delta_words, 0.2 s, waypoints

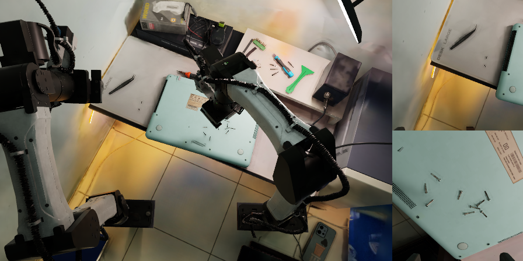R 83 758 286, 2 100 -4, 78 1 62, 59. L -257 578 291, 1 89 46, 100 0 -3, 94. Camera 892, 1 95 30, 100 -1 0

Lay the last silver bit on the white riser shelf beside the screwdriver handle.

R right 1 up 18 near 5 tipaway 2 cw 1 tipleft 1 open 1 L right 0
